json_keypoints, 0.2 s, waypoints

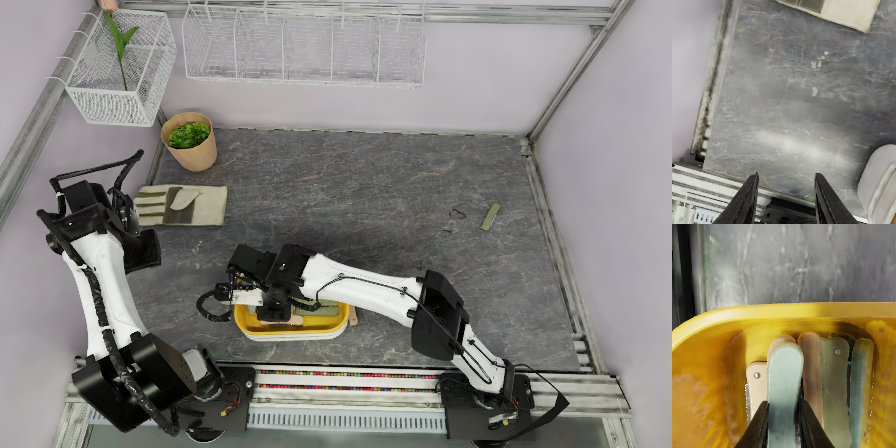R 150 176 110, 2 27 -96, 100 3 3, 23. L 215 427 192, 23 8 -97, 31 -95 0, 40. Camera -96 43 936, 48 -1 -88, 2 -100 2
{"right": {"points": [147.8, 143.4, 225.7, 128.8, 175.6, 109.7, 171.7, 176.6, 110.9]}, "left": {"points": [187.2, 417.9, 308.5, 224.4, 398.4, 192.2, 205.7, 455.5, 192.1]}}

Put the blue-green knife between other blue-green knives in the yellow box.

{"right": {"points": [141.8, 143.5, 228.7, 127.1, 178.5, 114.2, 151.4, 179.8, 114.1]}, "left": {"points": [187.1, 417.7, 308.5, 224.4, 398.6, 192.2, 205.8, 455.2, 192.2]}}
